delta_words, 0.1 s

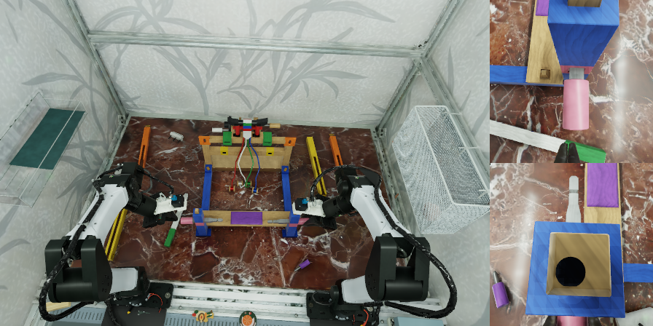R 197 853 371, -59 81 0, -1 -1 100, 20. L -221 850 377, 59 81 2, 4 -1 -100, 0. Camera 967, 0 82 57, 100 0 0

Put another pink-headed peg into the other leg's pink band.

R tipaway 0 close 2 L right 10 up 1 away 1 tipaway 0
